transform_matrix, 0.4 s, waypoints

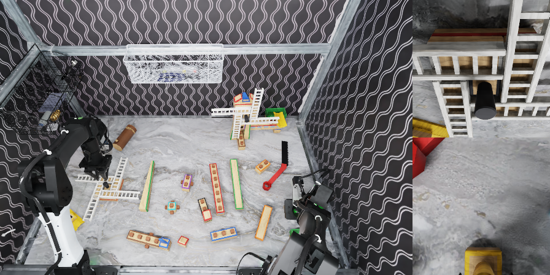R 240 -422 50, 49 -1 -87, -3 -100 0, 34. L 338 317 103, -26 0 -97, -4 -100 1, 33. Camera -101 -108 914, 62 1 -79, 1 -100 -1
right matrix: 0.871 -0.033 0.490 0.240 -0.030 -0.999 -0.012 -0.422 0.490 -0.004 -0.872 0.050; gripper: 0.034
left matrix: 0.965 -0.042 -0.259 0.338 -0.043 -0.999 0.005 0.317 -0.259 0.007 -0.966 0.103; gripper: 0.033

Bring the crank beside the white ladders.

right matrix: 0.871 -0.033 0.489 0.244 -0.031 -0.999 -0.012 -0.423 0.490 -0.005 -0.872 0.044
left matrix: 0.965 -0.043 -0.261 0.338 -0.043 -0.999 0.005 0.317 -0.260 0.007 -0.965 0.103
